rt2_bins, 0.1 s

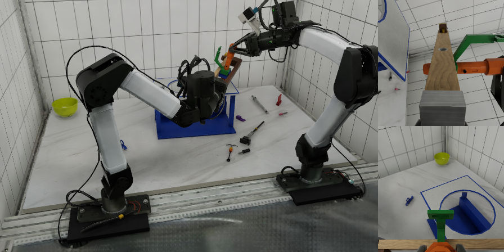R 294 -129 358, 47 83 -30, 86 -51 -4, 23. L 217 -61 266, 85 -52 2, -14 -20 97, 24. Camera -759 259 685, 85 -19 -49, -22 -98 0

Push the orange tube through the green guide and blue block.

0 128 129 125 128 128 128 255 128 128 128 128 128 128 255
